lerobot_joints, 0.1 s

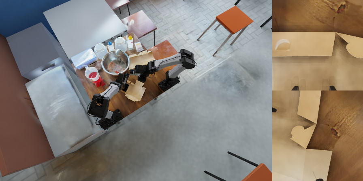R joints 57 75 41 -36 -2 17, 145 -77 69, 16 32 -94, 66 -74 -14, 0. L joints -53 86 40 -22 3 6, 178 56 32, 18 -34 -92, -87 -50 1, 36. Camera -205 188 1128, 25 -17 -95, -55 -84 0
{"right_j1.pos": 56.9, "right_j2.pos": 75.0, "right_j3.pos": 41.2, "right_j4.pos": -35.7, "right_j5.pos": -2.0, "right_j6.pos": 16.5, "right_grip.pos": 0, "left_j1.pos": -53.3, "left_j2.pos": 86.4, "left_j3.pos": 40.5, "left_j4.pos": -21.8, "left_j5.pos": 3.1, "left_j6.pos": 5.9, "left_grip.pos": 38}

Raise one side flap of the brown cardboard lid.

{"right_j1.pos": 56.2, "right_j2.pos": 75.7, "right_j3.pos": 42.3, "right_j4.pos": -36.4, "right_j5.pos": -5.4, "right_j6.pos": 14.6, "right_grip.pos": 0, "left_j1.pos": -53.1, "left_j2.pos": 87.7, "left_j3.pos": 39.8, "left_j4.pos": -19.4, "left_j5.pos": 3.1, "left_j6.pos": 5.9, "left_grip.pos": 38}
